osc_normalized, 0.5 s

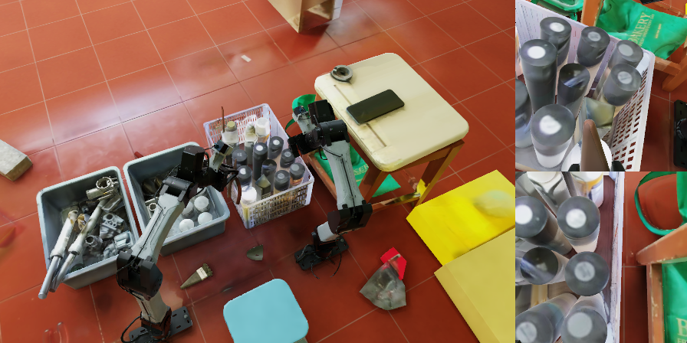R 278 -352 320, 51 1 -86, 1 -100 -1, 95. L 283 -94 314, 15 -84 -52, -93 -30 22, 20. Camera -330 119 1330, 48 -24 -84, -44 -90 0

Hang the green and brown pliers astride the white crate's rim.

[0.000, 0.000, 0.000, 0.000, 0.000, 0.000, -1.00, -0.201, -0.296, -0.046, -0.051, -0.135, -0.221, 0.82]
